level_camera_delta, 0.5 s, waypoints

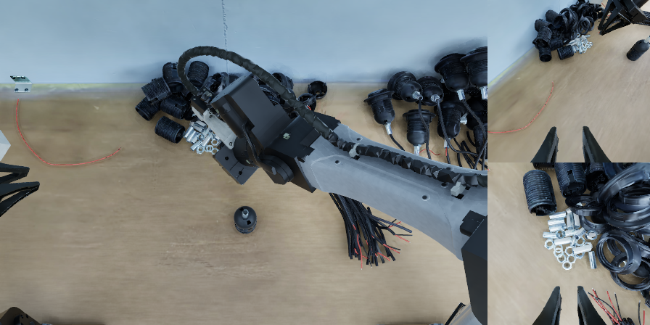R -23 628 265, -37 86 36, 66 -3 75, 18. L -303 518 170, 59 64 49, 64 -1 -77, 26. Camera 687, 0 93 35, 100 0 0

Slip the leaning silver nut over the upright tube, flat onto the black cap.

R494519503498507502499 L500500500500500500499
